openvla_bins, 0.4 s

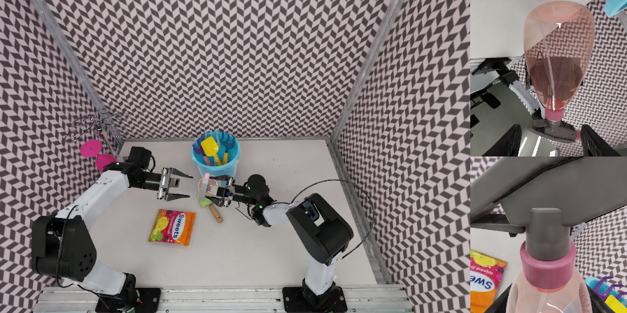R -98 108 785, -97 -18 13, 20 -98 8, 62. L -158 102 745, 97 17 18, 16 -98 10, 61. Camera 881, -1 -64 -77

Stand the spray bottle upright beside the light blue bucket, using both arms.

168 125 149 96 134 141 155 134 138 140 146 96 159 166
